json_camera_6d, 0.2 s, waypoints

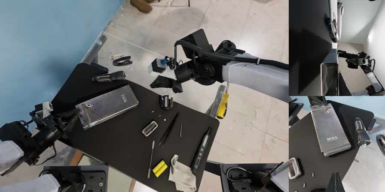R 34 -38 534, -82 31 49, -13 -92 37, 0. L -241 58 531, 64 -65 40, 9 -46 -88, 2. Camera 587, 2 -32 -95
{"right": {"position": [0.034, -0.038, 0.534], "rotation": [-0.563, -0.239, -0.791, -0.129, -0.920, 0.370], "gripper": 0.000}, "left": {"position": [-0.241, 0.058, 0.531], "rotation": [-0.761, -0.603, 0.239, 0.087, -0.461, -0.883], "gripper": 0.002}}

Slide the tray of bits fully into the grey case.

{"right": {"position": [0.006, -0.049, 0.546], "rotation": [-0.507, -0.083, -0.858, -0.369, -0.879, 0.303], "gripper": 0.000}, "left": {"position": [-0.244, 0.059, 0.540], "rotation": [-0.747, -0.649, 0.142, 0.177, -0.400, -0.899], "gripper": 0.000}}
